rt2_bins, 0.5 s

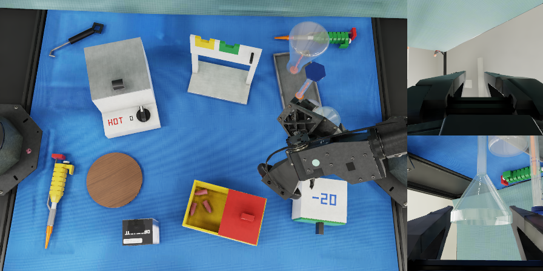R 50 -233 146, 55 -42 -72, 62 78 1, 50. L 171 123 590, 50 -64 58, -3 66 75, 25. Camera -180 4 819, 27 0 -96, 3 -100 1

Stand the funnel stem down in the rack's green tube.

0 128 128 128 128 128 128 226 128 129 129 128 128 128 158
